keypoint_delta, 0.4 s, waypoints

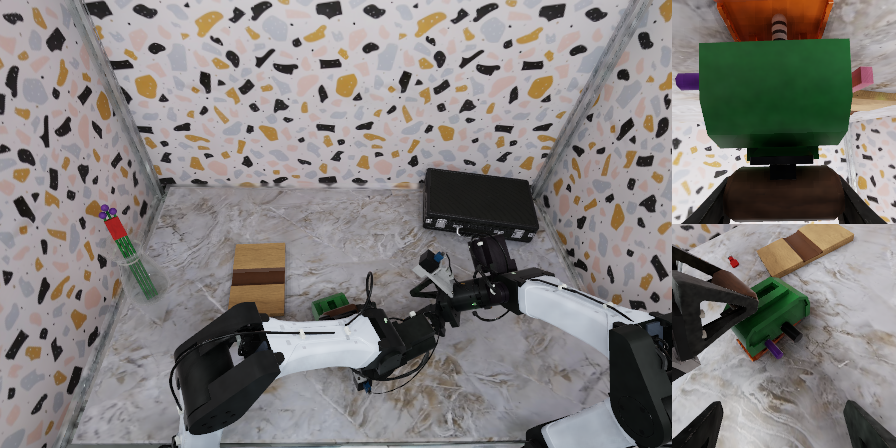R 182 725 421, -81 57 12, 31 25 92, 87. L 30 735 401, -30 62 72, -93 -2 -37, 72. Camera 848, 2 75 66, 100 -3 0

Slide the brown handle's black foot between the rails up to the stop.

R500500500501501504499499496 L495503507540501517465499487
